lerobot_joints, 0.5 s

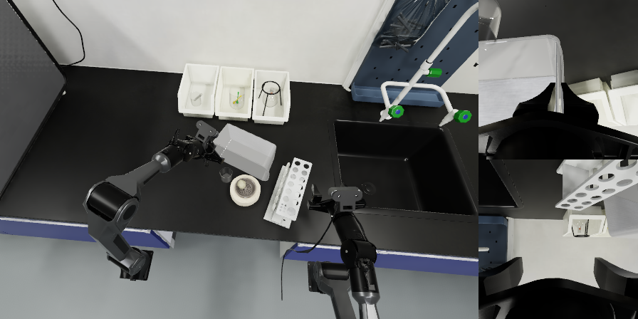R joints 0 33 -24 15 22 -16, 229 -290 211, 92 9 -38, -9 100 0, 84. L joints -25 103 -67 -8 21 12, 416 101 109, 60 -35 -72, 52 85 2, 6. Camera -98 -20 922, 50 2 -87, 6 -100 2
{"right_j1.pos": 0.1, "right_j2.pos": 33.4, "right_j3.pos": -24.5, "right_j4.pos": 14.7, "right_j5.pos": 22.0, "right_j6.pos": -15.9, "right_grip.pos": 99, "left_j1.pos": -24.6, "left_j2.pos": 102.8, "left_j3.pos": -67.2, "left_j4.pos": -8.2, "left_j5.pos": 21.1, "left_j6.pos": 12.0, "left_grip.pos": 7}

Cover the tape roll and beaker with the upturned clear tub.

{"right_j1.pos": 0.1, "right_j2.pos": 33.4, "right_j3.pos": -24.5, "right_j4.pos": 14.7, "right_j5.pos": 22.0, "right_j6.pos": -15.9, "right_grip.pos": 100, "left_j1.pos": -29.5, "left_j2.pos": 97.4, "left_j3.pos": -36.0, "left_j4.pos": -1.9, "left_j5.pos": -27.4, "left_j6.pos": 3.8, "left_grip.pos": 1}
